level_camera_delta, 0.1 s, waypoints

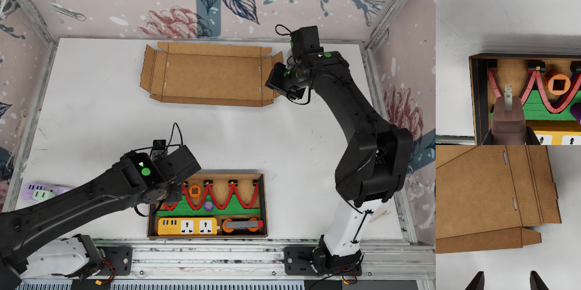R 181 719 483, -26 89 38, 90 37 -24, 42. L -119 736 179, -2 98 19, 100 1 4, 26. Camera 847, 2 92 38, 100 -2 0

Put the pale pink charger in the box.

R500500500500499500501 L504510501503503497474
